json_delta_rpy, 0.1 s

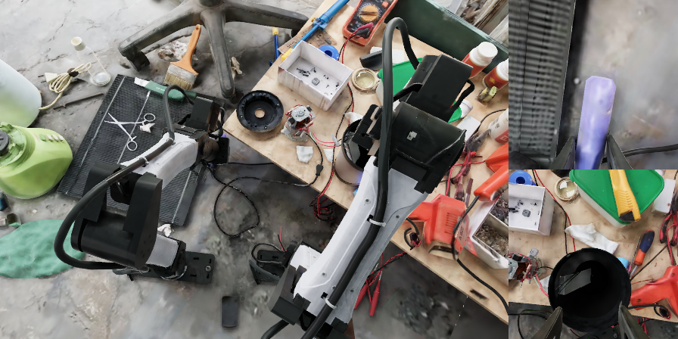R 212 -265 315, 44 -23 -87, -47 -88 0, 49. L 290 62 16, 28 -15 -95, -6 -99 14, 26. Camera -43 -43 842, 33 0 -94, 3 -100 1

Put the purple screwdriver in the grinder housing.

{"right": {"position": {"x": 5.3, "y": 9.8, "z": 3.3}, "rotation": {"roll": 1.0, "pitch": -0.5, "yaw": 2.8}, "grip": 0.55}, "left": {"position": {"x": -0.5, "y": 4.9, "z": 9.4}, "rotation": {"roll": 0.1, "pitch": -3.9, "yaw": 0.8}, "grip": 0.17}}
